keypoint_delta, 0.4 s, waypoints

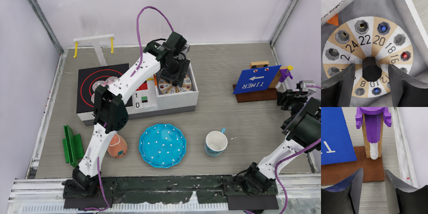R 508 852 568, -1 13 99, 100 1 1, 32. L 39 798 602, 30 88 37, 88 -12 -45, 51. Camera 938, -3 86 51, 100 3 0

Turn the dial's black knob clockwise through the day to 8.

R500500500495500500504500500 L499499499471506513529495491
